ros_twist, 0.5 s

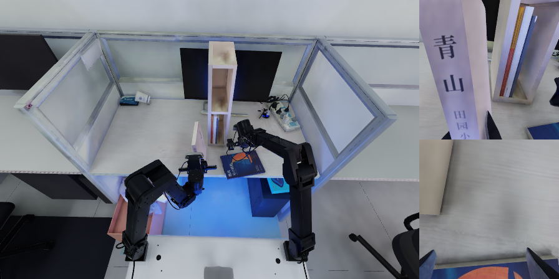R 504 -137 59, 49 7 -87, 16 -99 1, 87. L 379 81 131, 99 -4 -10, -2 -98 19, 19. Camera -124 45 863, 64 -2 -77, 0 -100 2

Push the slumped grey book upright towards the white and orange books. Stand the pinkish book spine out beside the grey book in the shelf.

right_twist: {linear: {x: 0.010, y: -0.008, z: -0.011}, angular: {x: -0.04, y: 0.26, z: 0.03}}
right_gripper: {position: 0.088}
left_twist: {linear: {x: 0.002, y: -0.039, z: -0.007}, angular: {x: 0.21, y: -0.05, z: 0.00}}
left_gripper: {position: 0.000}
